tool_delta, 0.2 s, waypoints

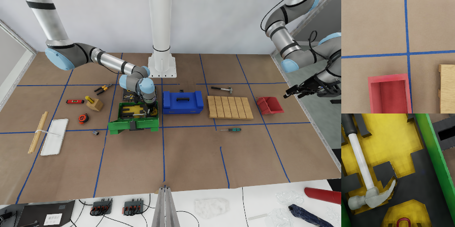R -98 783 382, 0 100 0, 25 0 97, 35. L 789 566 391, 4 100 -3, -100 4 0, 88. Camera 807, 5 91 42, 100 -5 0

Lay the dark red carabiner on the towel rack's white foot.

R501501503500500500499 L500500500500500500501
